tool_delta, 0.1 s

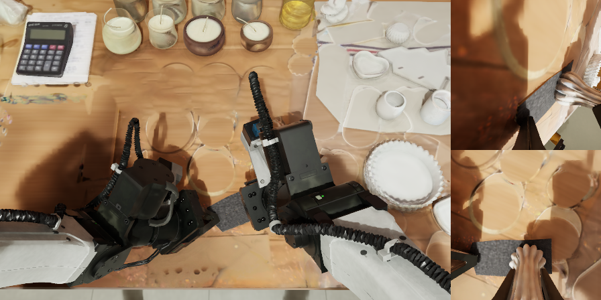R 59 563 221, -20 87 46, 92 0 40, 26. L -24 613 188, 68 68 27, 63 -73 26, 0. Camera 626, 0 88 47, 100 0 0

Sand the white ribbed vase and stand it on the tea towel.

R492466501507499502494 L494476501509498497501
